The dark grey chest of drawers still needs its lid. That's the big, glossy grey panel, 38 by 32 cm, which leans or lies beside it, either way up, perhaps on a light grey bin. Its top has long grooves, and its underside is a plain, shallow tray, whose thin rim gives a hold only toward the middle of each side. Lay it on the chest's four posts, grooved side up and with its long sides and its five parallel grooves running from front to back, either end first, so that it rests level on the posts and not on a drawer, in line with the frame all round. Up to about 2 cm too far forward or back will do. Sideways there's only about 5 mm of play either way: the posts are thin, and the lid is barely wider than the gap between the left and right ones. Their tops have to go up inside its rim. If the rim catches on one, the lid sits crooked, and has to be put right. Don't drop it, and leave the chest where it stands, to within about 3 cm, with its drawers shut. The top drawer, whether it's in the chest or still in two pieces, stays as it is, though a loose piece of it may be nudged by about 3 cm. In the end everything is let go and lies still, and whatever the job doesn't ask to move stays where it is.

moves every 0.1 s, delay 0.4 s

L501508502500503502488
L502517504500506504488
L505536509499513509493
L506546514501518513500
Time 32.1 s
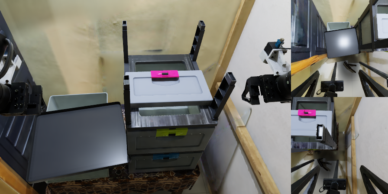C548 R584605350495587549600500510095 L429605335497588548600499508095

L509557520503525517500
L510561526505529519500
L510560528508531521500
L510557528510532521500
L510552523512532521500
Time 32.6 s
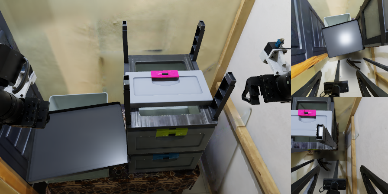C548 R584605350495587549600500510095 L431620335496591541600507496083

L509549519513532521500
L510547515515531522500
L510544512516531522500
L511543511517531522500
L512541511518530521500
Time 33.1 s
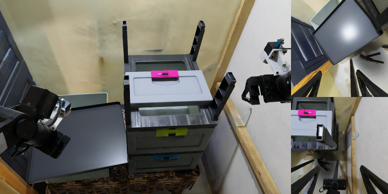C548 R584605350495587549600500510095 L434650337490591541586528458083

L515542510519529520500
L518542510520528520500
L522535513522524516500
L525528518524521512500
L524511524524515505500
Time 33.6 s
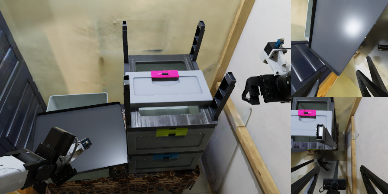C548 R584605350495587549600500510095 L437676333487584552551551431083

L522499526523510500500
L518486527520504496500
L513484521515502496500
L507486514510500498500
L503491508506500499500
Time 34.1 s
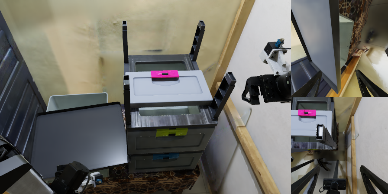C548 R584605350495587549600500510095 L441698329488576564514565425083

L501495504504499500500
L501496503503499500500
L500497502
hold
hold
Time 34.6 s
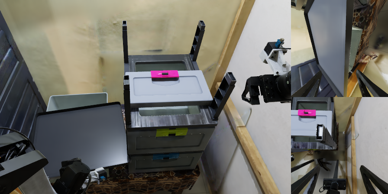C548 R584605350495587549600500510095 L445695335493568573514573433083

hold
hold
hold
L501504503501500500500
L501508507
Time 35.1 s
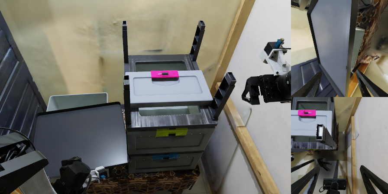C548 R584605350495587549600500510095 L445694336492566575514575435083

L502515516504501501500
L505517527507501500500
L507518534509501499500
L508515538511501498500
L508507534511501498500
L507504527509502498500
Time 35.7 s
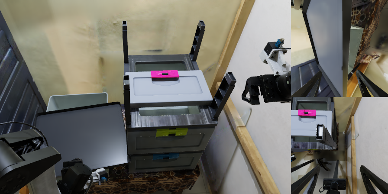C548 R584605350495587549600500510095 L445700336491567574512574434083

L504498517506502498495
L502497510504501498495
L500497505502501499493
L500499503501501499493
L499500502500501499493
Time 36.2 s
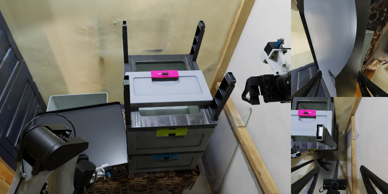C548 R584605350495587549600500510095 L447708346491560579511580441082

L499501502500500499493
L499502501499500499493
L501502500499501500493
L501501500499501500493
L501501500500501500493
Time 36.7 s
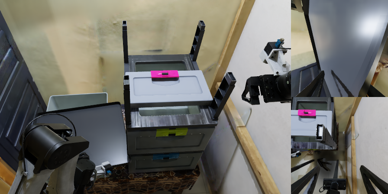C548 R584605350495587549600500510095 L447706348491558581511582443069

L500501500500500500493
L500500500500500500493
L500499501500500500493
L500499501500500500493
L500499501500500500493
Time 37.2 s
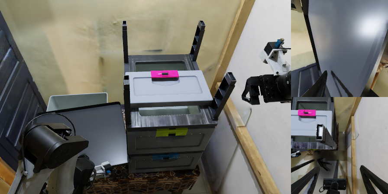C548 R584605350495587549600500510095 L447707348492558581511581443056

L501499500500500500493
L500499500500500500493
L500498501501499500493
L500499500500499500493
L500501499499500501493
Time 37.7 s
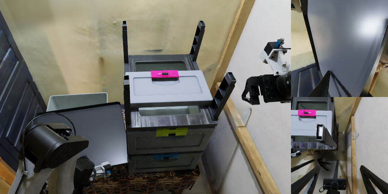C548 R584605350495587549600500510095 L447707348492559581511581442043

L500503497498501501493
L500504496497501501493
L500505496497501501495
L500506495496501501506
L500506495496501500500
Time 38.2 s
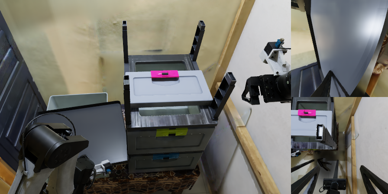C548 R584605350495587549600500510095 L447706349491556582512583445037

L500506495497501500500
L500506495497501500500
L500506496
L500505496
L500505496
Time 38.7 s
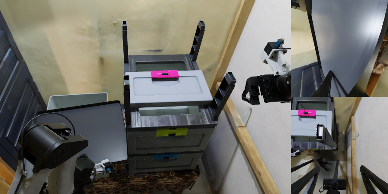C548 R584605350495587549600500510095 L447705350491555583512583446036

L501505496
L501505497
L501505497
L500505497
L500505497
L501505498
L501504498
L501504497
L500505497
L501504498
L501504498
L499504497
L497503496498503500500
L493501496498505500500
L489498495498507500500
L487491493498508500500
L488485493499508500500
L491474495499507500500
L494465499501505501500
L497456504502503501500
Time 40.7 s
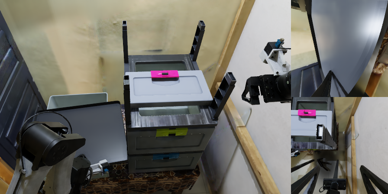C548 R584605350495587549600500510095 L445705349493556582511583445036

L498451509504502501500
L497445516506500502500
L494442521508499503506
L491439527510497505500
L489433537514495505506
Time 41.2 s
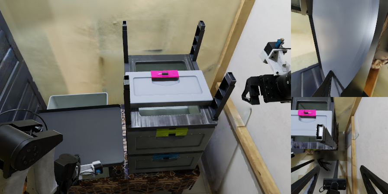C548 R584605350495587549600500510095 L442698346501563578508578437035

L489436541517494505500
L489440540518493505506
L489448537519493505500
L490451535521493505500
L490454534521494505506
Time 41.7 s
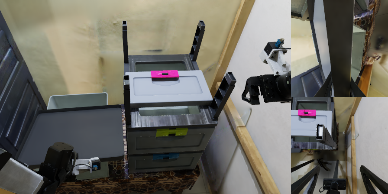C548 R584605350495587549600500510095 L443688344507572569506569428029

L490455534522494505500
L490455534522494505500
L490456533522494505500
L490459532521494505500
L492463529519493503506
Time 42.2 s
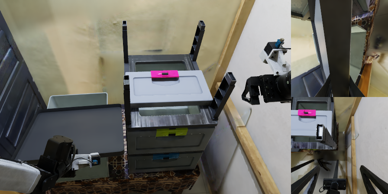C548 R584605350495587549600500510095 L443685345506574567506567426027

L492467527517493502500
L494470524516493500506
L495476519514494499500
L497481515511495499506
L499486511508497498500
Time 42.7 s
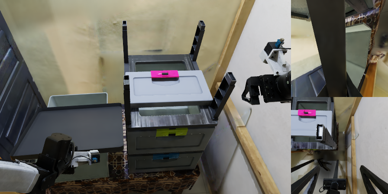C548 R584605350495587549600500510095 L442681348505570572503571430022

L501490507506498498500
L503494505504500498506
L504497502
L504497502
L503498501
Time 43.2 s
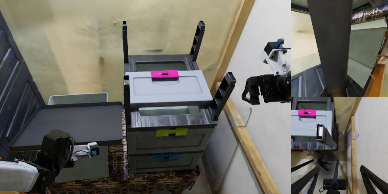C548 R584605350495587549600500510095 L440676353499562578506578438018

L503499501
L502499501
L502500500
hold
L501501499
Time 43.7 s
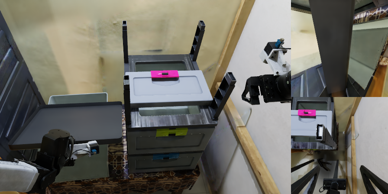C548 R584605350495587549600500510095 L440675354499560580506580440018

L501502499
L501502498
L500503498
L499503498
L499498501496500500490
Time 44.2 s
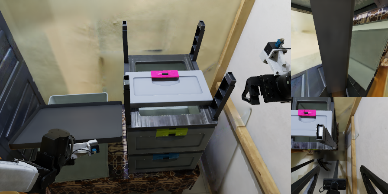C548 R584605350495587549600500510095 L440674354499559581506581441018

L499493503494500500490
L499482509489500499490
L497472514485501498490
L496463517482501498490
L496459515480501499490
L496455509481502500490
L495453504482501500490
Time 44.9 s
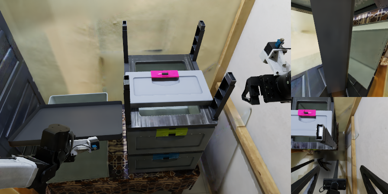C548 R584605350495587549600500510095 L440671357500563578507578438018

L494454496484500500490
L494455491486499500490
L494456488489495495490
L494455488492490491490
L493452489496484485490
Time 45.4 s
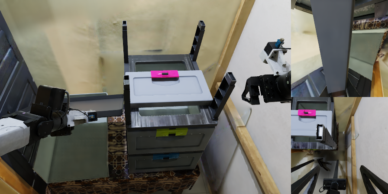C548 R584605350495587549600500510095 L440652366504575566511565425018

L493447490499479481490
L492441490501476478490
L492434490503474476490
L492430489504473475490
L491430487504473474490
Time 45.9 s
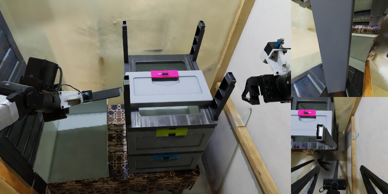C548 R584605350495587549600500510095 L440637365506581559525556421018

L490434485503472475490
L489438484501472475490
L488443483499472475490
L488448484498472475490
L488457486497472475490
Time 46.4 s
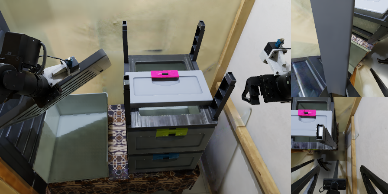C548 R584605350495587549600500510095 L438617364509577563564544437018

L489466487495472476490
L490472487495473475490
L490472487497473475490
L491470487499473475490
L491467488502473475490
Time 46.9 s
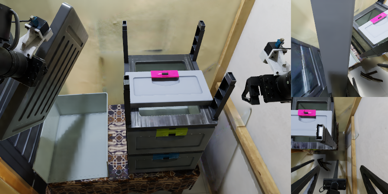C548 R584605350495587549600500510095 L435596361509573568592520466018

L492465490505473475490
L491464491506473474490
L491460491509474474490
L491455492513475475490
L491450494517476476490
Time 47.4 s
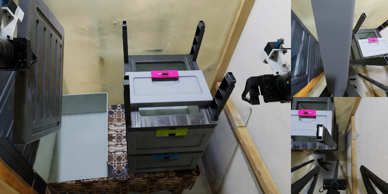C548 R584605350495587549600500510095 L433586359509571570599489498018

L491443494522477478490
L492431495530480479490
L494420496537482480490
L498419499540487480490
L500422503541491481490
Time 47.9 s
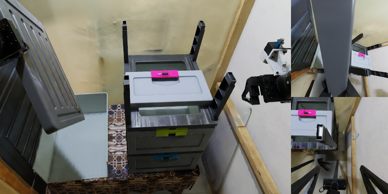C548 R584605350495587549600500510095 L431577357507565576587459527018

L505430509540497479490
L510434512539501478490
L519439514536509477490
L526440513535515475490
L533445511532523475490
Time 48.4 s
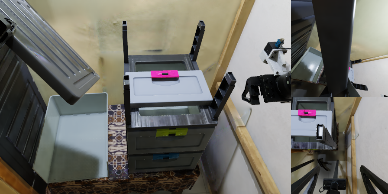C548 R584605350495587549600500510095 L432562357505538592570433524018

L537449509529527476490
L539453508525531478490
L542457510522533479490
L545467515518536482490
L547478516513537484490
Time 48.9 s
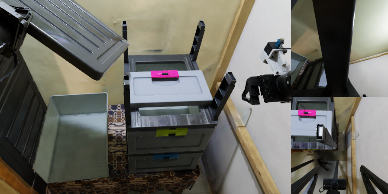C548 R584605350495587549600500510095 L440561367521516596549413503018

L548486517510537487490
L547499525504536488490
L547509533500535490490
L547506534500533490490
L548501531502531490490
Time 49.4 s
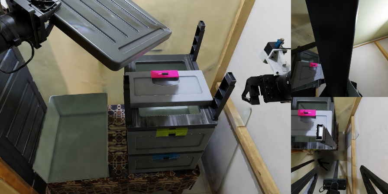C548 R584605350495587549600500510095 L455559375558497581522404480018

L547496529503529490490
L548492521504526490490
L547494516503525490490
L543496508502522491490
L539498505501519492490
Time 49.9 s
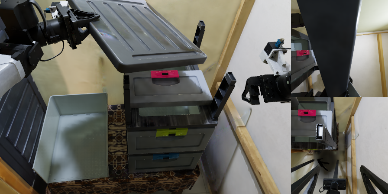C548 R584605350495587549600500510095 L474576394586496550500400493017

L529495501501514494490
L520491499501509495490
L509484497503504496490
L502479496504501497490
L500478496506499497490
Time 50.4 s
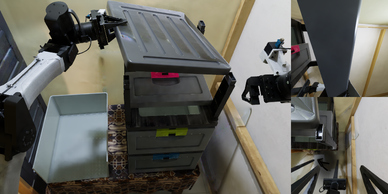C548 R584605350495587549600500510095 L491586405597489524488401502017

L499480498506498498490
L499483500505497498490
L499484501504497498490
L499486501503497498490
L500491502502497499490
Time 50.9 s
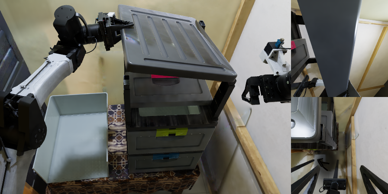C548 R584605350495587549600500510095 L495587405598487516486401505017

L500496504500497499490
L500498504500497499490
L500498504
L501500503
hold
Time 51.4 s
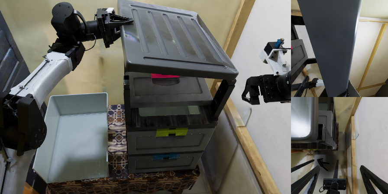C548 R584605350495587549600500510095 L495584404598486515485401501017

hold
hold
hold
hold
hold
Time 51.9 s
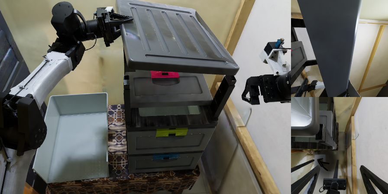C548 R584605350495587549600500510095 L495583405597485518484401500017

hold
L500499499
L501498499
L502496499500502500490
L503495499500503500490
L505498499500504500490
L506504498498505501490
L507509498497506501490
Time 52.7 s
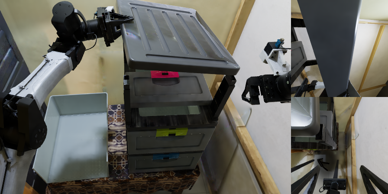C548 R584605350495587549600500510095 L495582405597485518484401500017

L507512497496507502490
L507514497497507502490
L506513497497507502490
L504512497497506501490
L503511497497505501490
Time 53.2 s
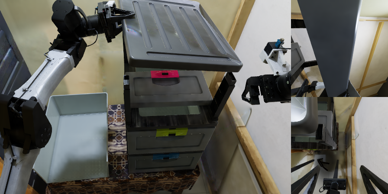C548 R584605350495587549600500510095 L496579405597483515483402496017

L502509497497504501490
L502508497498503501490
L502508498498503501490
L502508498498503501490
L501508499498503501490
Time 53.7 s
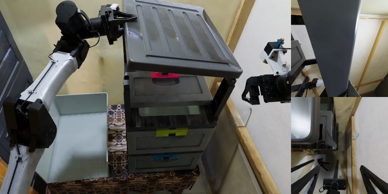C548 R584605350495587549600500510095 L498582405598483511483401498017

L501508499498502501490
L501508499
L501506500
hold
L500495497
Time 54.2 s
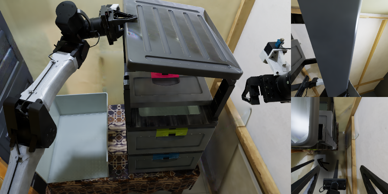C548 R584605350495587549600500510095 L498582404598483510483401498017

L499495498
L499495498
L499495498
L499495498
L499495498
L499495498
L499495498
L499495498
L499494498
L499494498
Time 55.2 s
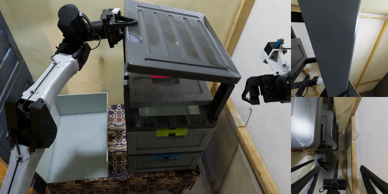C548 R584605350495587549600500510095 L498585405598484509484401501017

L499494498
L499496498
L499499498
L499504499
L499510500
L500513501
L500514502
L499511502
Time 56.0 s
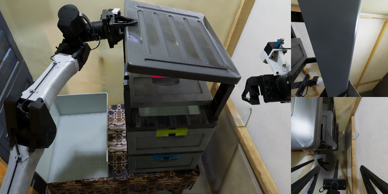C548 R584605350495587549600500510095 L498585404598484509484401501017

L499508501
L498508501502500500508
L498508501
L497510501
L497512501
